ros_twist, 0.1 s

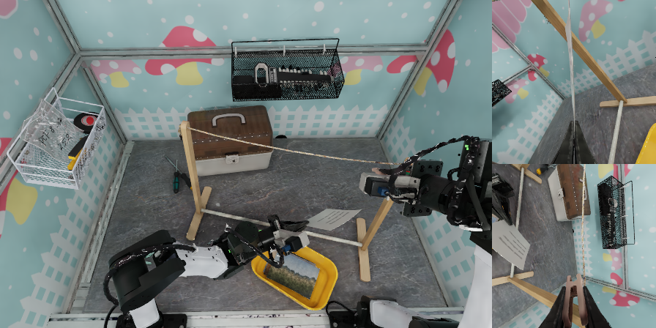R 209 -254 464, 73 33 -59, 65 -10 75, 20. L 219 -131 227, 35 -93 6, -72 -31 -62, 2. Camera -112 34 930, 61 -1 -79, -1 -100 0

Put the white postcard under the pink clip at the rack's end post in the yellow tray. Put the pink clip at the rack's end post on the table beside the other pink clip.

right_twist: {linear: {x: -0.027, y: 0.221, z: -0.199}, angular: {x: -0.21, y: 0.73, z: 1.05}}
right_gripper: {position: 0.008}
left_twist: {linear: {x: -0.145, y: 0.137, z: -0.135}, angular: {x: 1.37, y: -0.56, z: 0.14}}
left_gripper: {position: 0.000}
